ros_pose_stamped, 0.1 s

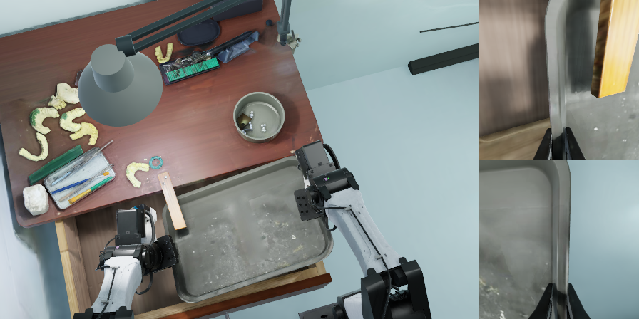R 252 -226 70, 10 -6 -99, -2 -100 6, 15. L 244 115 -5, 9 -40 -91, 2 -92 40, 14. Camera 9 19 1354, 29 -8 -95, -27 -96 0
right_pose: {position: {x: 0.2520, y: -0.2263, z: 0.0697}, orientation: {x: 0.998, y: -0.011, z: 0.050, w: 0.030}}
right_gripper: {position: 0.0149}
left_pose: {position: {x: 0.2442, y: 0.1147, z: -0.0055}, orientation: {x: 0.978, y: 0.017, z: 0.041, w: 0.204}}
left_gripper: {position: 0.0143}

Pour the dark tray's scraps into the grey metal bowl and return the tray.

right_pose: {position: {x: 0.2337, y: -0.1912, z: 0.0417}, orientation: {x: 1.000, y: -0.026, z: -0.011, w: -0.012}}
right_gripper: {position: 0.0004}
left_pose: {position: {x: 0.2309, y: 0.1520, z: -0.0062}, orientation: {x: 0.987, y: 0.031, z: -0.011, w: 0.155}}
left_gripper: {position: 0.0002}
